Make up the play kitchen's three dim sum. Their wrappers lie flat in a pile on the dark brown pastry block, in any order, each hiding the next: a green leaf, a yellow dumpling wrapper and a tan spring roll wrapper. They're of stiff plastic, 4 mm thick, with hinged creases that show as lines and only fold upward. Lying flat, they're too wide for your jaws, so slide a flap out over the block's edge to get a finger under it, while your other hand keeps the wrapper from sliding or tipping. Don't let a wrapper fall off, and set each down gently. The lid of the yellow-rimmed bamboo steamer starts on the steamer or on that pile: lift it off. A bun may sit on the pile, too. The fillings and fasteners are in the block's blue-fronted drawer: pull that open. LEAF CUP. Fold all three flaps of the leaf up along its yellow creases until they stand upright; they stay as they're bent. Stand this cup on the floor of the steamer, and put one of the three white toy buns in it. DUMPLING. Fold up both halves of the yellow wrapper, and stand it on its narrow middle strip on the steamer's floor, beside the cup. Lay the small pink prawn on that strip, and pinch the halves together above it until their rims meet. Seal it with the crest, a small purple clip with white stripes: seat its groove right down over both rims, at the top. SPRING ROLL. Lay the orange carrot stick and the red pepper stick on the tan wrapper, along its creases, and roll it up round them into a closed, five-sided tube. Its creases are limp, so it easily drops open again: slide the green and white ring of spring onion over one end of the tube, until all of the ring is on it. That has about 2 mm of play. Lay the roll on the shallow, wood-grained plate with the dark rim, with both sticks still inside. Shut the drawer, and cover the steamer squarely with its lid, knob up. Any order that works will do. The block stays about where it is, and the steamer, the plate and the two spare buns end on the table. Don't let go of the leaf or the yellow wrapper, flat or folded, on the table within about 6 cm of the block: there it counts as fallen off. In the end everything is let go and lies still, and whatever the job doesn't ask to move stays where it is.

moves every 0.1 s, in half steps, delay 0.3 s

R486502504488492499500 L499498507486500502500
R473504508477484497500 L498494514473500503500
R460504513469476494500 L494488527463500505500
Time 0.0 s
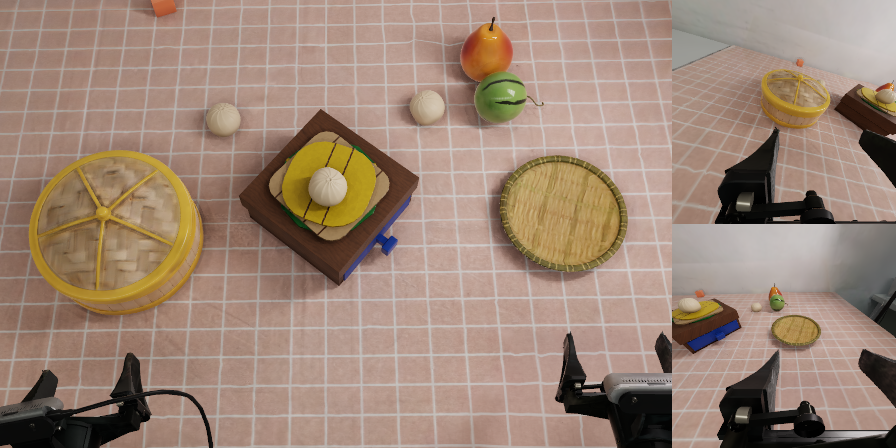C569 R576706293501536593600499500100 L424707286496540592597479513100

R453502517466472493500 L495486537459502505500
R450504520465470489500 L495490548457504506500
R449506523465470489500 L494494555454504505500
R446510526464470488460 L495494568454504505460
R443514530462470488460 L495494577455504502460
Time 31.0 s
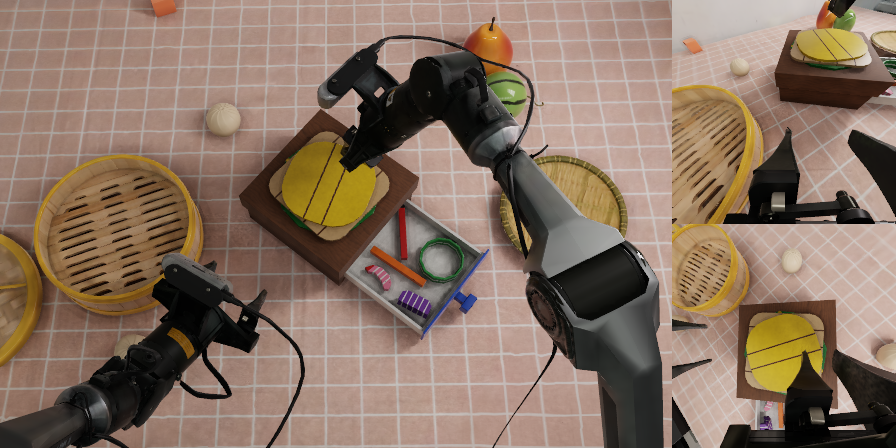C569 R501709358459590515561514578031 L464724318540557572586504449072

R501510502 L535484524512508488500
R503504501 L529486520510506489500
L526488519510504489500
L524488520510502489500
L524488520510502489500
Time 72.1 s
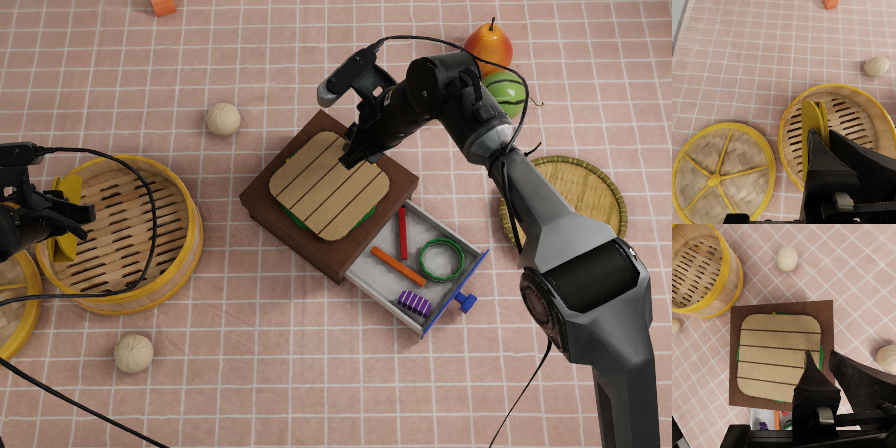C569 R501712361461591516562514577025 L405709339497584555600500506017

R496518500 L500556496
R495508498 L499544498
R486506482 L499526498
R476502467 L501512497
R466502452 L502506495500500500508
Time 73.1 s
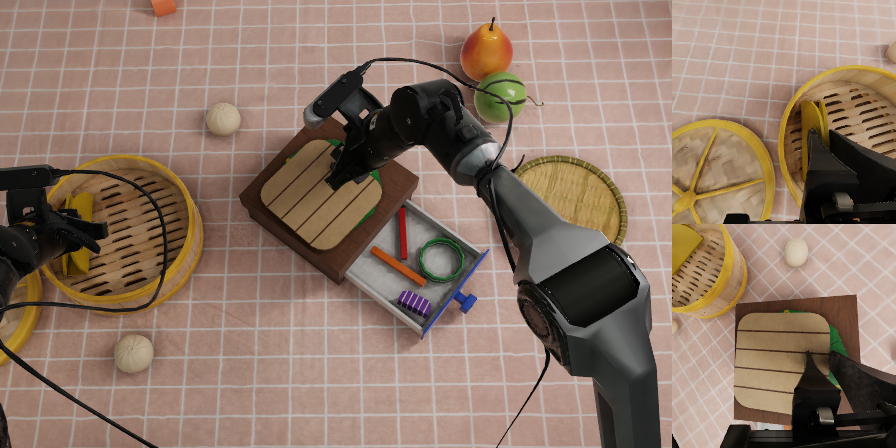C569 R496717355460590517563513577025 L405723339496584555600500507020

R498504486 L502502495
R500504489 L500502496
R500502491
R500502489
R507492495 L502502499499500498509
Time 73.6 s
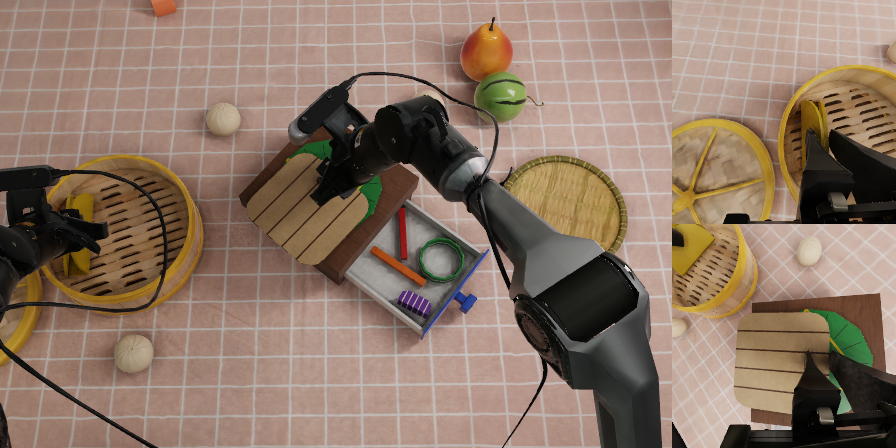C569 R493717351460590517563513577025 L405723339496584555600500507021

R511484500 L502500499499500498509
R512478503
R510472507
R505466511
R504464514504502505500
R504462514504504505500
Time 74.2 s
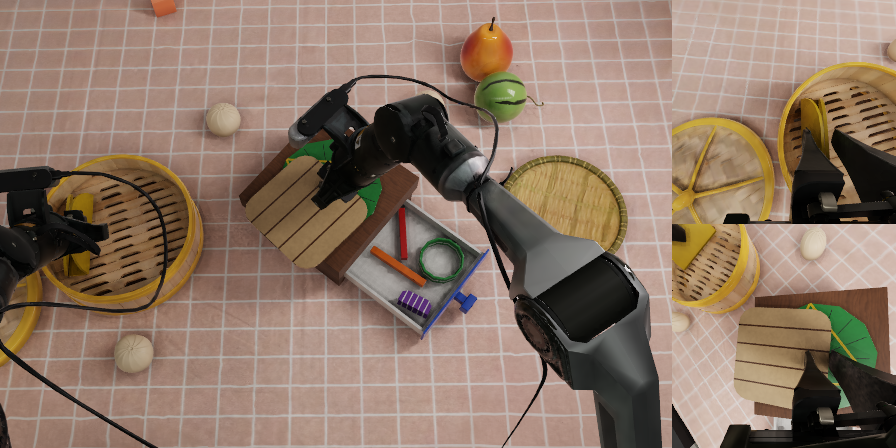C569 R493717349461591514562514577025 L405724338496584554600500507030

R505460515504504505500
R505458515506504504500
R505462515506502504500
R505468515506502504500
R505474515506502504500
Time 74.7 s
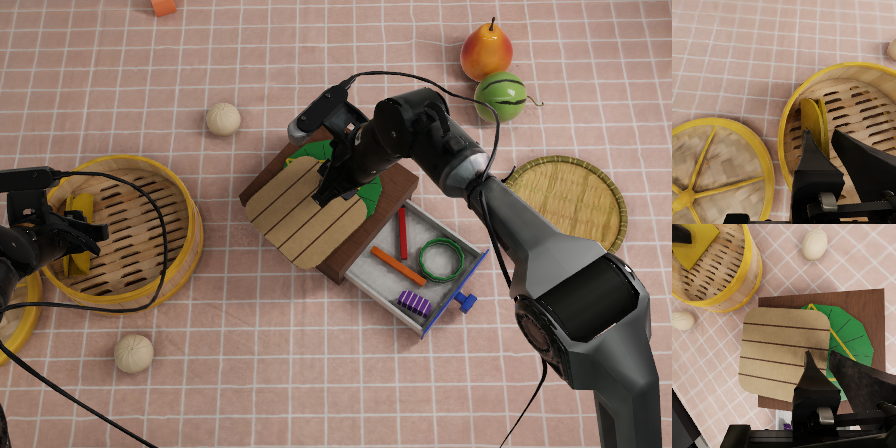C569 R493714349461591513561515577025 L405724338497584554600500507030

R505476515506502504500
R505476515506502504500
R505476515506502504500
R503478512506502504500
R501484508
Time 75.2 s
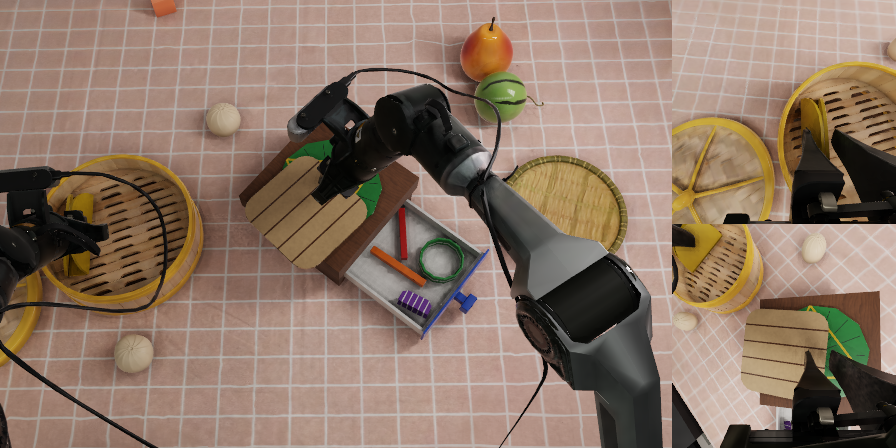C569 R493713349461591513561515577025 L405724338497584554600500507030

R500492504
hold
hold
hold
R517500484501498502500 L503470501
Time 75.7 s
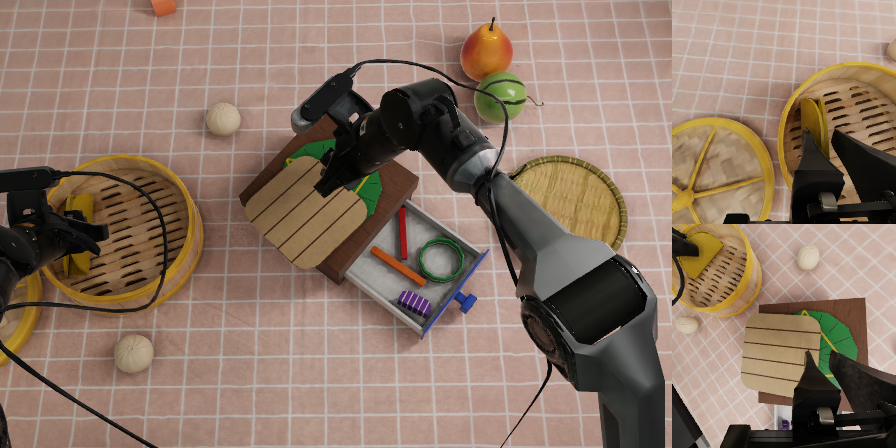C569 R494710350460590515562514577025 L405724338497584554600500507030

R534500468500498504500 L504440500503502501500
R531502471 L502446499
R536506462500498504495 L520452496506506508500
R546508451501496502495 L540458491509508511500
R546510451 L544464491510508513500
R546514451502498499500 L558480487516510511540
R548518450504498498500 L569492489520510506540
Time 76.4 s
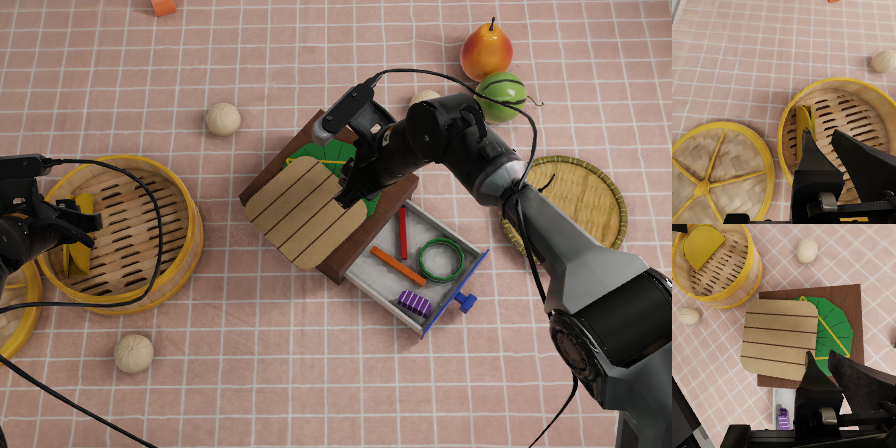C569 R501709345459590517561513578021 L407714339496583556600500506030

R553522446 L582496488526512504540
R536516462 L558496494521508502535
R536520462502500499500 L558498494522508499522
R540524456504502498500 L568502492522512495508
R551530447 L584506487523514492500
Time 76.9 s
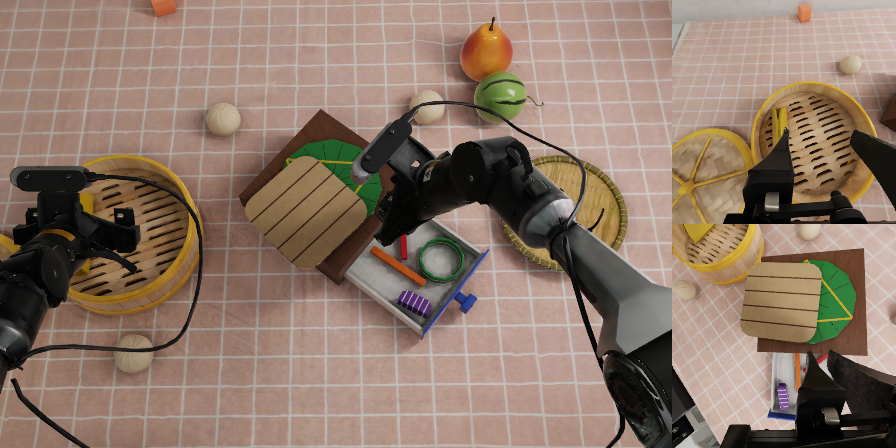C569 R511711336460590518560510580020 L419711336497577564600505499077

R535524460502502499500 L561502490517512495500
R539524459504502498500 L554500489518514496500
R545526454505504498500 L556498488519520498500
R552530449505504498500 L562498486520524500500
R551530451504504498500 L569498483521532504500
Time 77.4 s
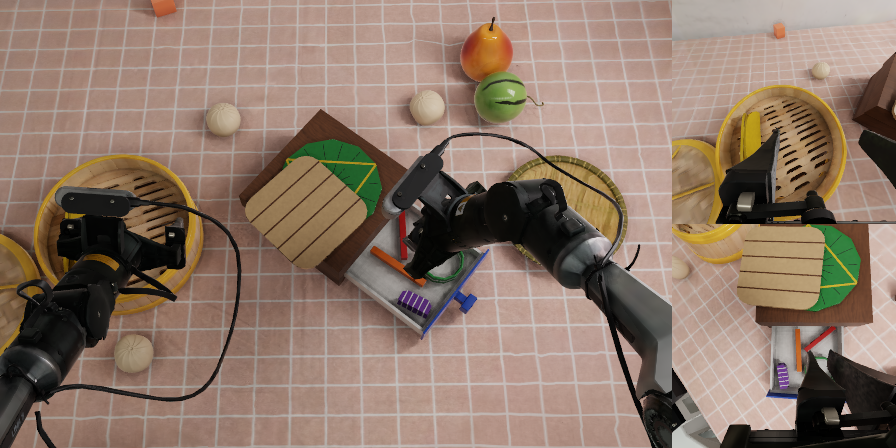C569 R521714327462590522560506580020 L433712334504568573600503491099

R547528453505504498500 L574496480522538505500
R529520467 L578498479521542508500
R512512482 L579500476521546508500
R503508492 L580504473518546507500
R501508493 L581510471518548505500
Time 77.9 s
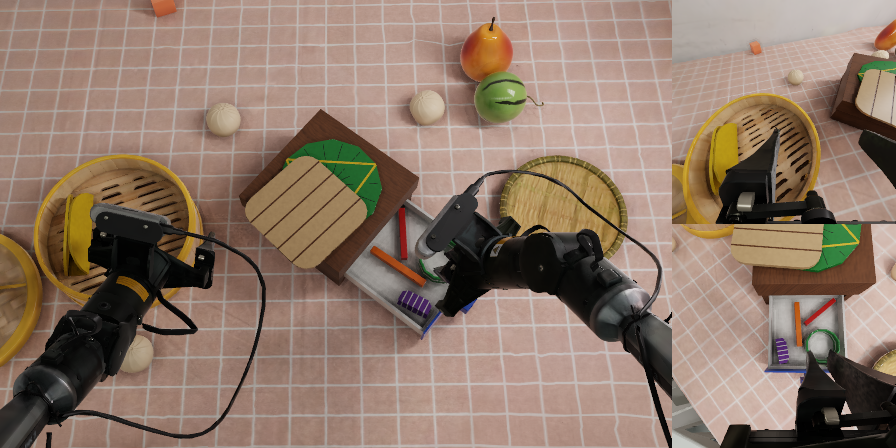C569 R531718318464589528562501579020 L445712331517559579596507474099

R501508493 L582520468513548501500
R501508493 L585526465511550495500
R499506494 L583536465502546486500
R500506496 L577542466497540477500
R499504498 L551532473493526479500
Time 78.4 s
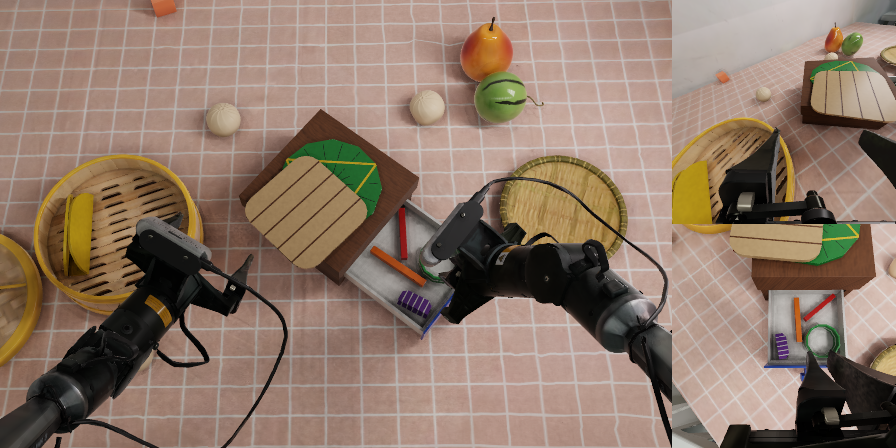C569 R532719318464589529562500578020 L459713327538550578584516448099

L540530487493518479500
L534530498492512482500
L533530505493510484500
L527518506496508486500
L523512507498508490500
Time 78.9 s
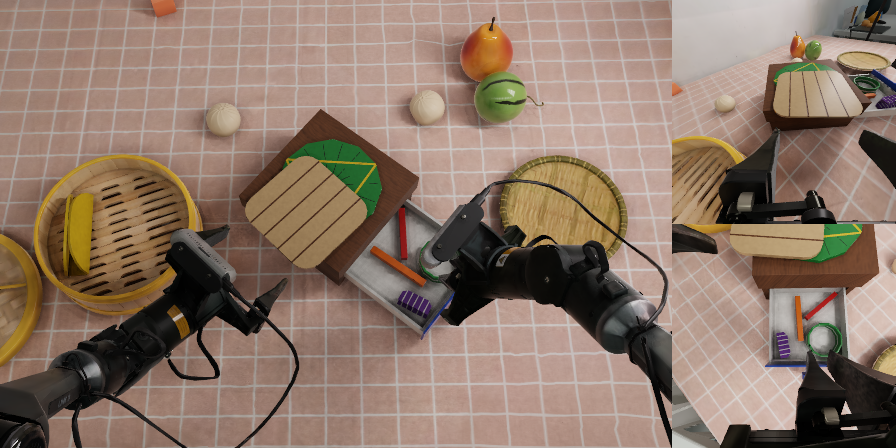C569 R532719317464589528562500578020 L470719324558546567573507432099

L520510506499506494500
L518510507500504496500
L518510505
L518508507
L519508509
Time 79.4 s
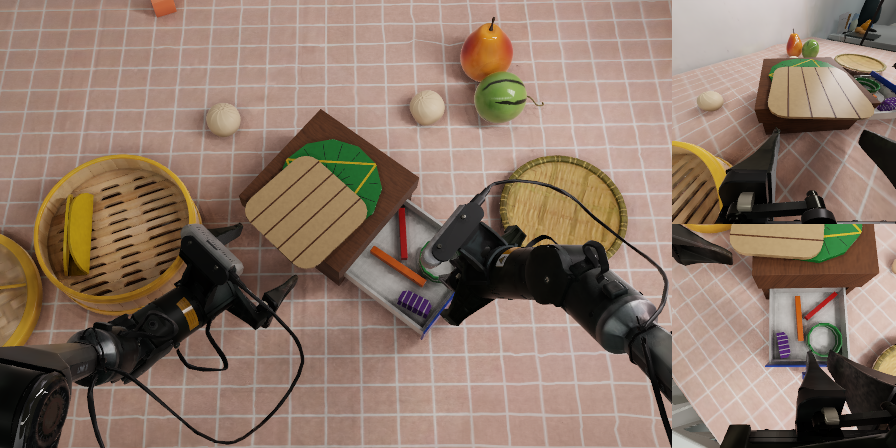C569 R532719317464589528562500578020 L473723326562544565572501430099

L518506507
L514504502
L510500498
L509500496
L509500496
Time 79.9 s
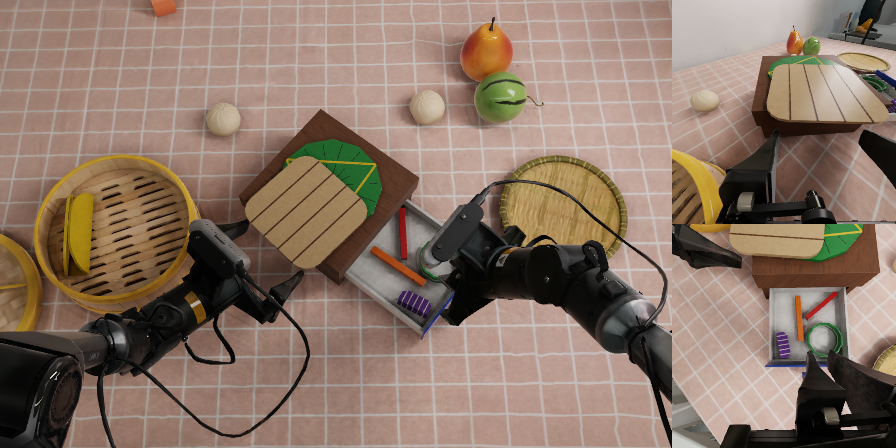C569 R532719317464589528563501578020 L475726329562544564572501430099

L509500496
L509500496
L505500498
L503500497
hold
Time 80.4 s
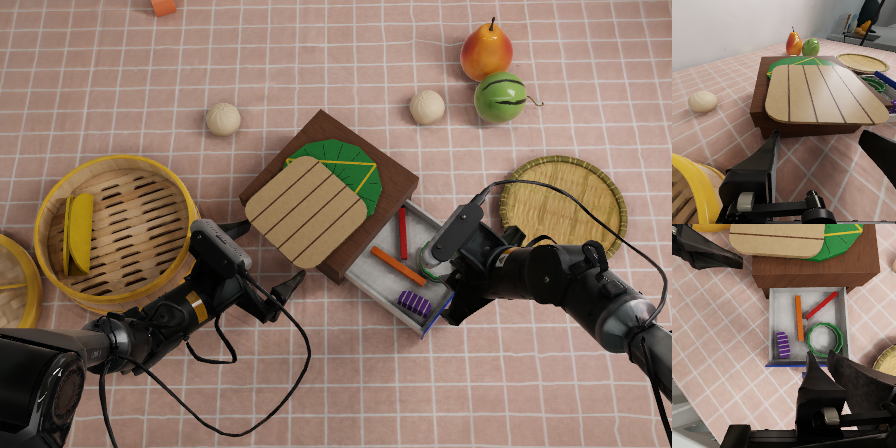C569 R532719317464589528563501578020 L475726329563544564571500430099

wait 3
R491520504
R484536509
R484536509
R487536506
R490534502
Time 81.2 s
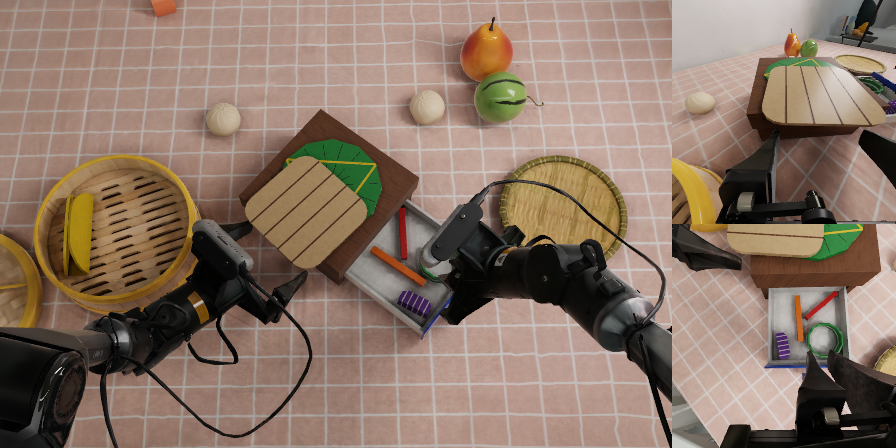C569 R531721318464589528563501578020 L476726328564543564571500429099

R492532501
R494528501
R494524501
R497518497
R497518497
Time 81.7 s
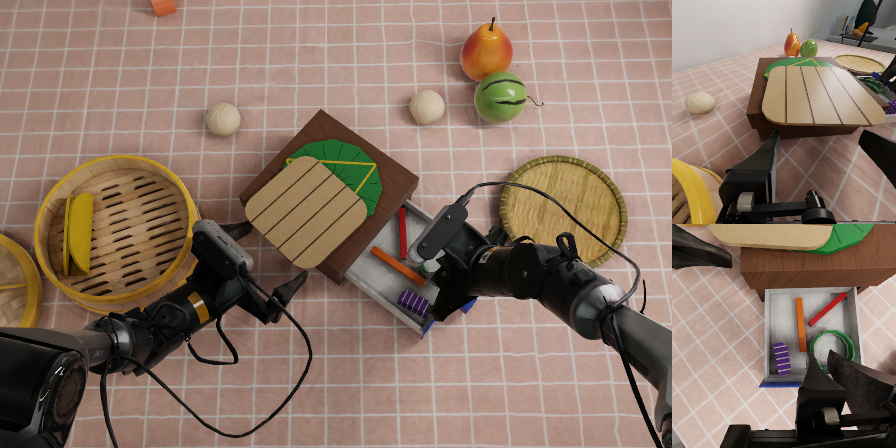C569 R528727320464589529563501577020 L476726328564543564571500429099

R497518499
R496520500
R497516497
R498510496
R500506496
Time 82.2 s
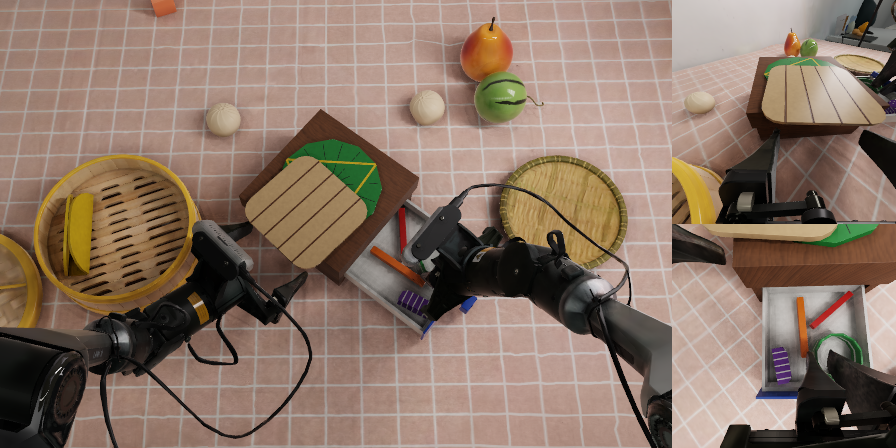C569 R527730321464589529563501577020 L476726328564543564571500429099

R502504495497498499495
R502504495497498499495
R502504495497498499492
R499502494499498498493
R499502494499498498495
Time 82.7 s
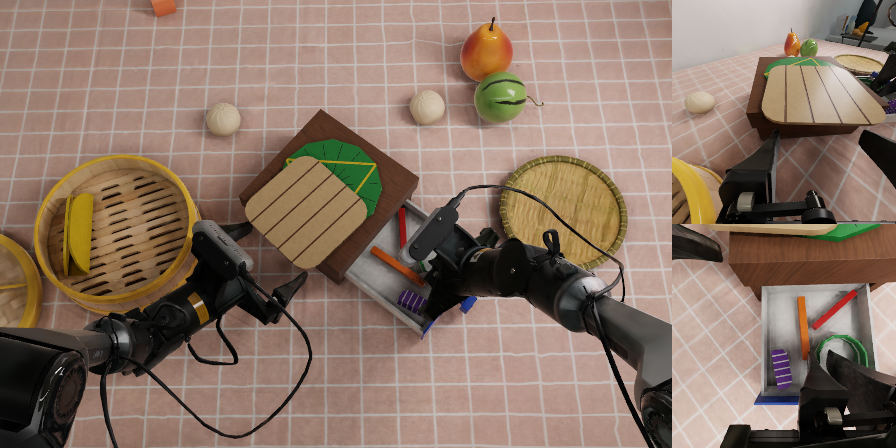C569 R527732322464589528563501577017 L476726328564543564571500429099

R500502496498498501495
R501502497498500501495
R501502497
R501502497
hold
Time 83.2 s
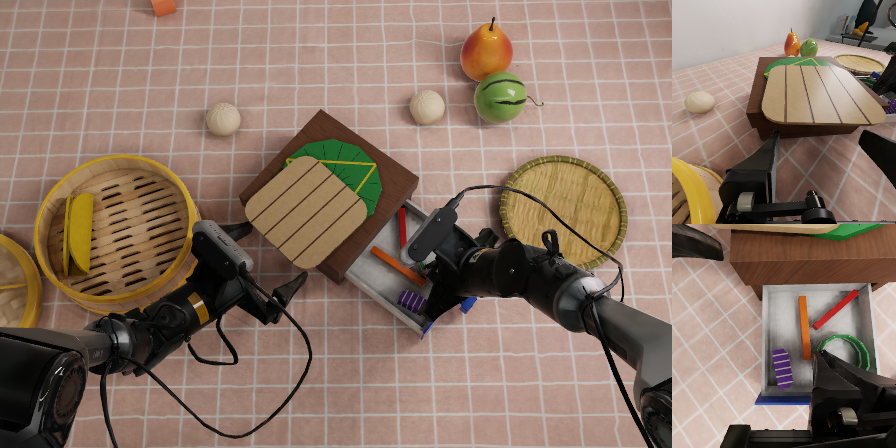C569 R526732321464589528563501578004 L476726328564543564571500429099

R501502497500500500506
hold
hold
hold
hold
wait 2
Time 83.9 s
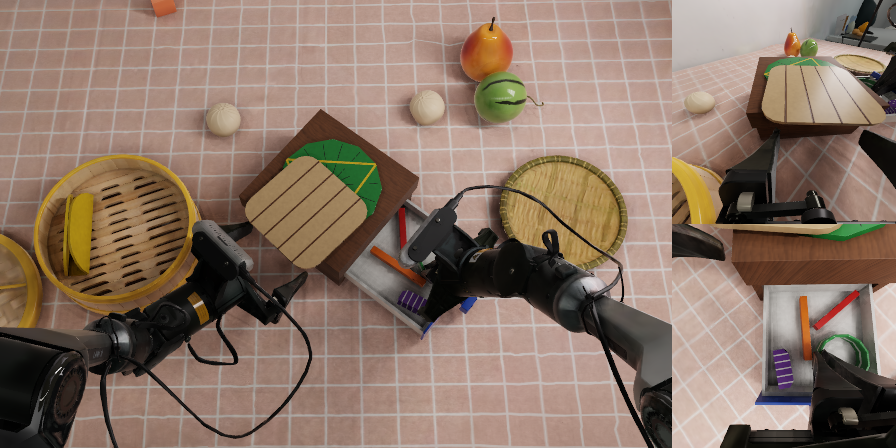C569 R526732321464589528562501578004 L476726328564543564571500429099

R500478500
R496454502
R491434509
R486418522505500502500
R474406544510498502500
R464398557512498501500
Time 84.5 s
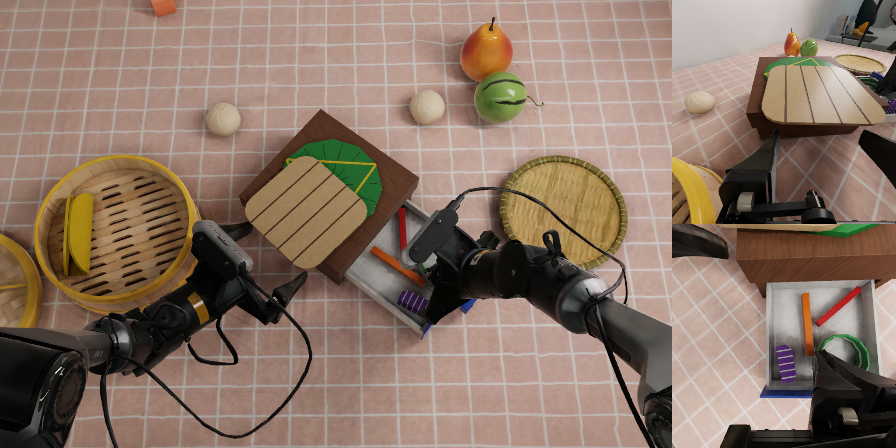C569 R527730319464590525563503578004 L476726328564543564571500429099

R453408567510498502500
R449424568507500501500
R451444563
R447460563504500500500
R444466566506500499500
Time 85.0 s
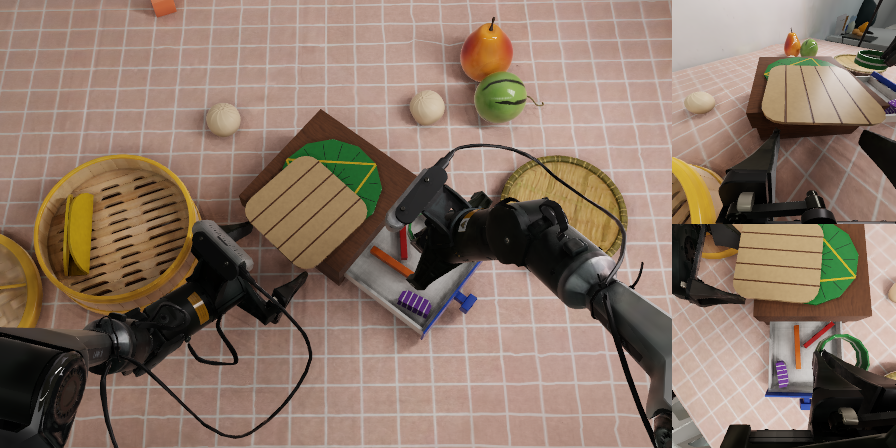C569 R522715326463589527562502579004 L476726328564543564571500429099

R444470566507500501500
R445476564507500501500
R449482558505500502500
R454486553
R461486546
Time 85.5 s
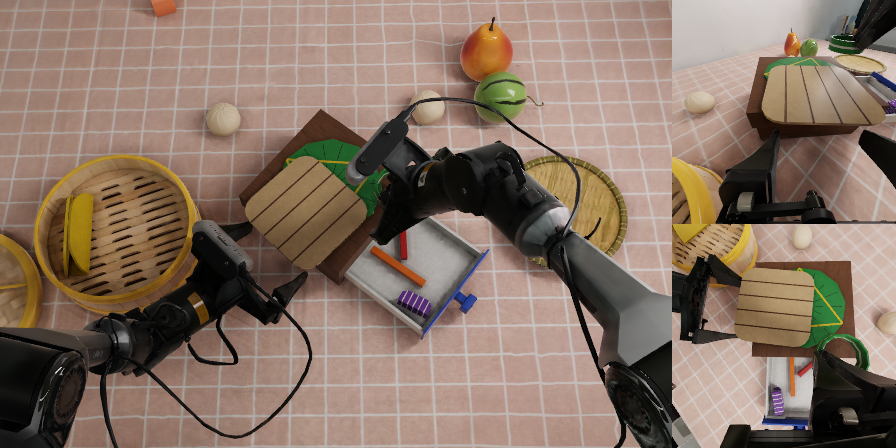C569 R510709339463589527561502579004 L476726328564543564571500429099

R471484537506502499500
R476486530506504499500
R480488529504504500500
R481490526
R483488525
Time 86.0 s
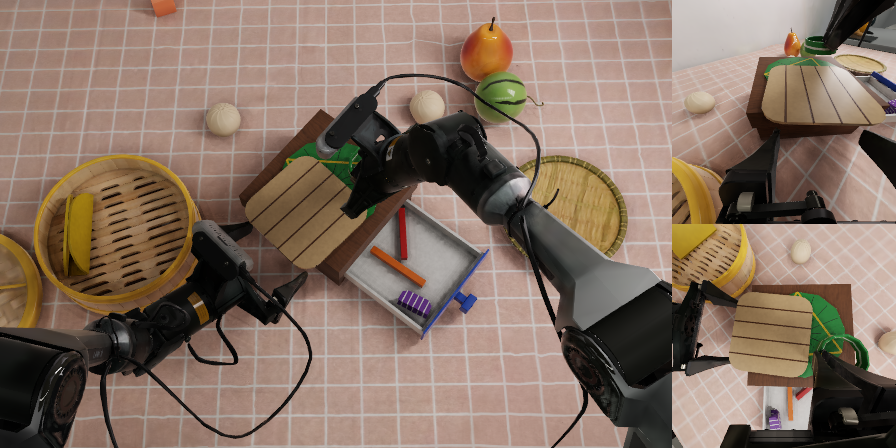C569 R502710347463589526561502579004 L476726328564543564571500429099

R485488524
R485486524
R485486524504502500500
R487484519
R491482515507502501500
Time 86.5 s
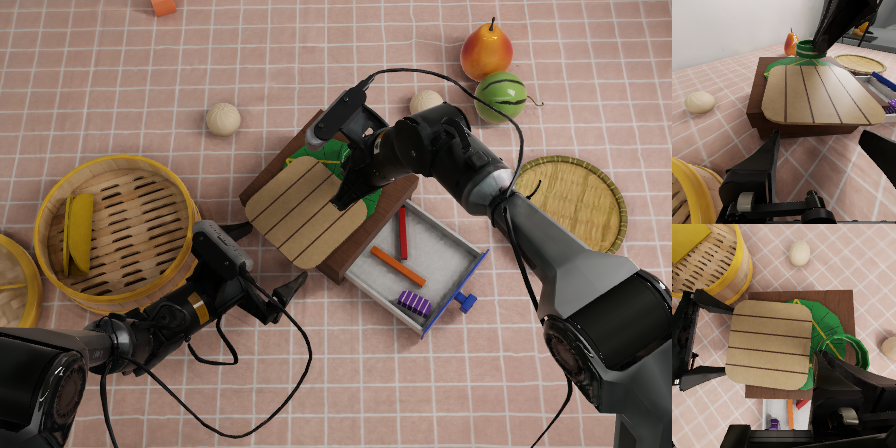C569 R499712350464590525562503578004 L476726328564543564571500429099

R495482513507502501500
R495482513507502501500
R495482513507500501500
R495482513507500501500
R496484511507500501500
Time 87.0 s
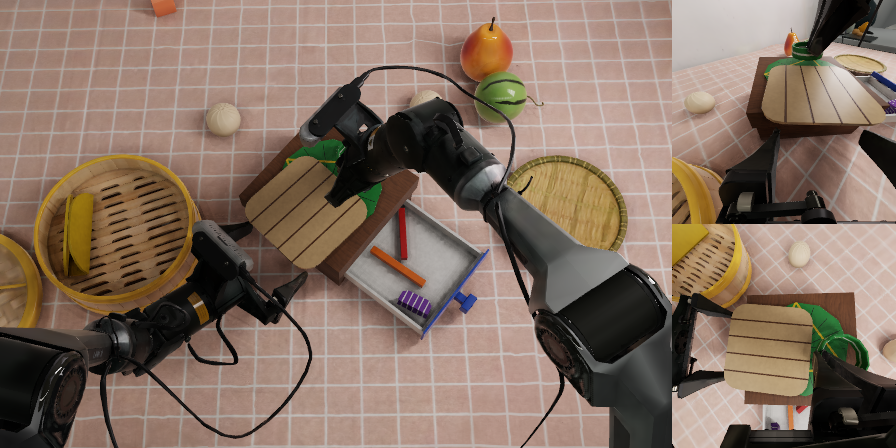C569 R498712351464590525562503578004 L476726328564543564571500429099

R497488508
R498492505
R498492505
R499496503
hold
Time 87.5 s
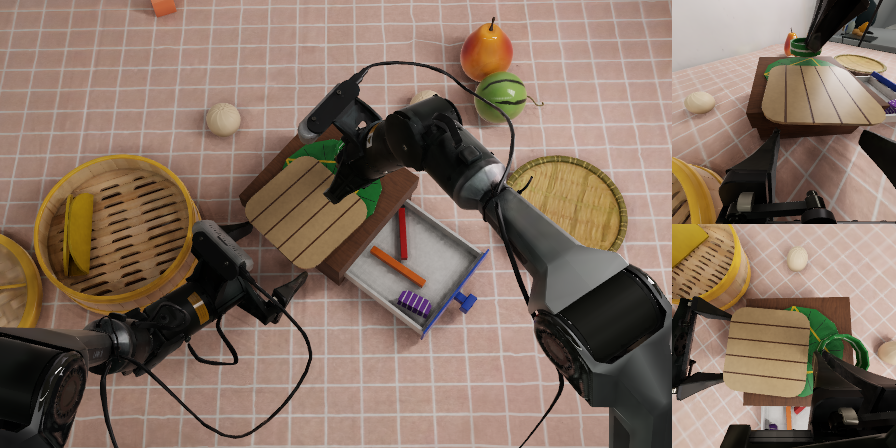C569 R498711352465590527562501578004 L476726328564543564571500429099

hold
hold
hold
hold
R498506501
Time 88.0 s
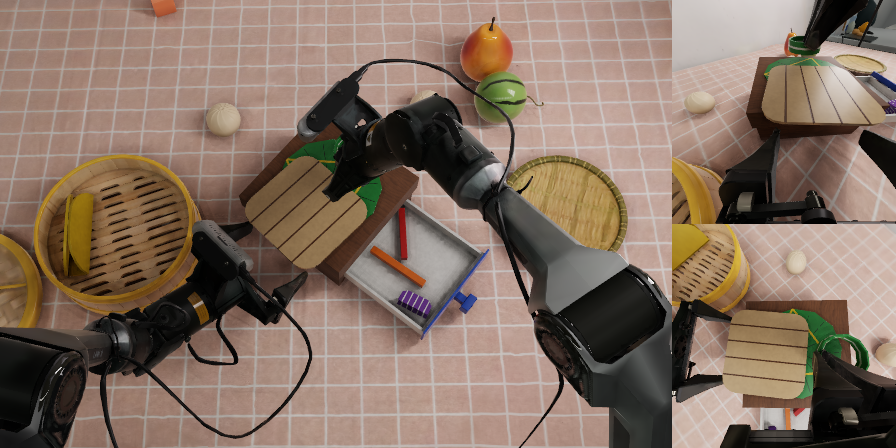C569 R497710352464589528563501578004 L476726328564543564571500429099

R497512503
R495516504
R497516503
R498522501
R499526498
R499528498
R501526497
R500522496
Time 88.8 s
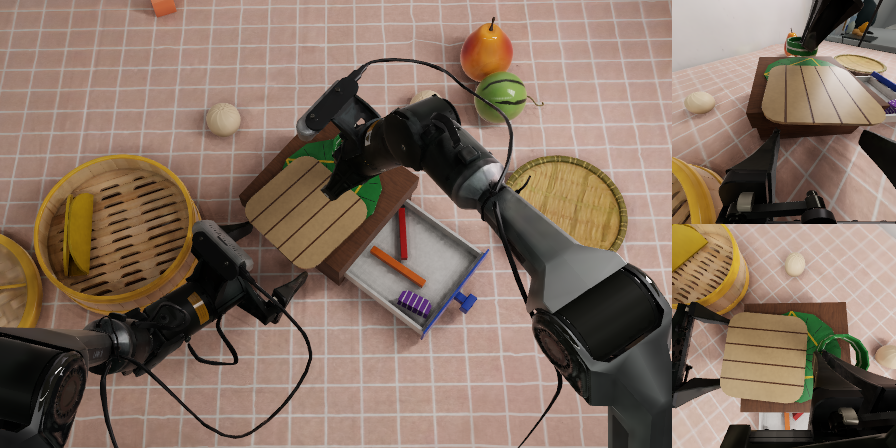C569 R497711353464589529563500578004 L476726328564543564571500429099

R500518496497498499516
R500516496497498499516
R500516496497498499509
R500514496
R500512496
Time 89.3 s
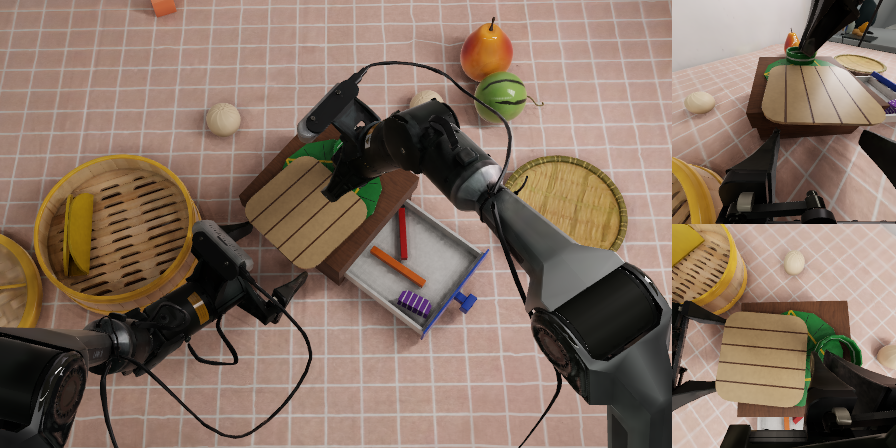C569 R497712354464588529563500578014 L476726328564543564571500429099

R498508496
R499506498
hold
hold
hold
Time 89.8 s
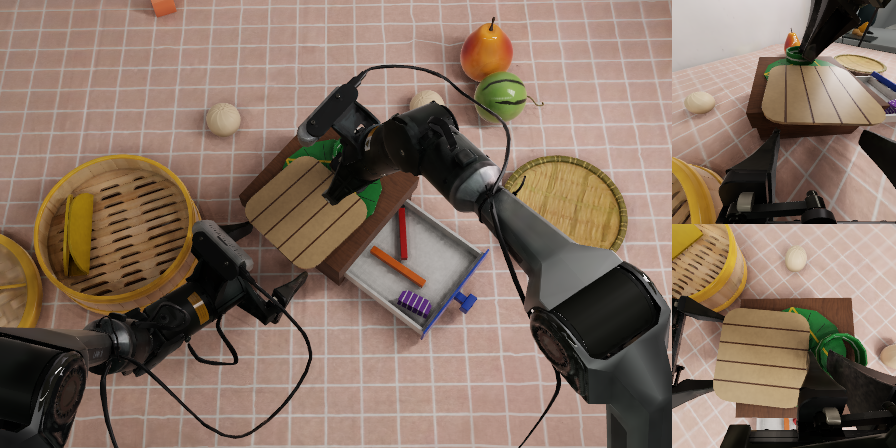C569 R497714353464589528562500578019 L476726328564543564571500429099

hold
R503470497500502500500
R507440495500506500500
R522442480493520503500
R536448469489532505500
R547472462485540505500
